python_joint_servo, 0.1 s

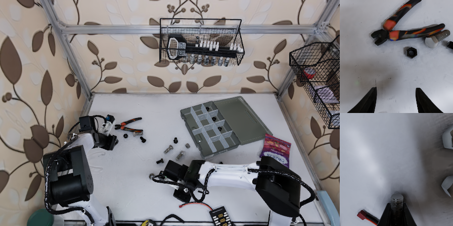R joints 65 108 68 -41 0 0, 152 26 17, 7 14 -99, 91 -42 0, 15. L joints 16 97 55 -21 19 32, 384 361 55, 52 -19 -84, -35 -94 0, 54. Camera -121 64 881, 63 2 -78, 1 -100 -1
right.servo_j([1.141, 1.889, 1.182, -0.717, 0.007, 0.008])
right.gripper.move(0.015)
left.servo_j([0.277, 1.688, 0.961, -0.363, 0.323, 0.559])
left.gripper.move(0.054)

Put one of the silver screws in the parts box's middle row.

right.servo_j([1.097, 1.781, 1.308, -0.897, 0.007, 0.044])
right.gripper.move(0.000)
